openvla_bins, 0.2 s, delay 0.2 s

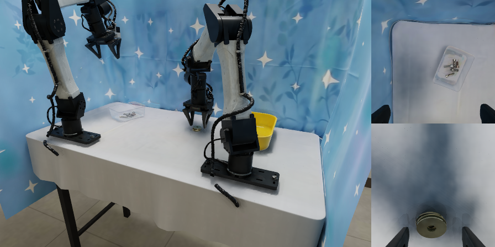R 49 2 929, 1 93 36, 86 17 -48, 57. L -331 -290 1008, 16 76 63, 92 12 -38, 94. Camera 370, 0 -93 -37

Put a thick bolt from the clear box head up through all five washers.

128 128 128 128 128 128 156 135 146 136 113 129 129 255
